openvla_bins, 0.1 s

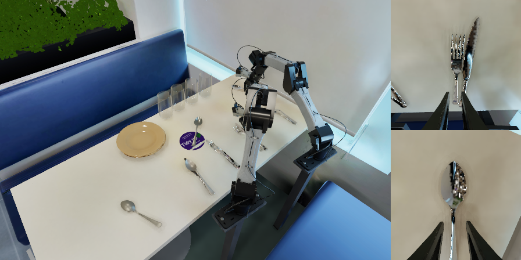R 313 -251 1494, -29 55 78, 48 -62 62, 42. L 257 6 1194, 0 70 71, 78 -45 44, 22. Camera 901, 0 -71 -71

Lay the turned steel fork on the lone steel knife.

128 128 128 128 128 128 112 130 130 131 129 129 129 64
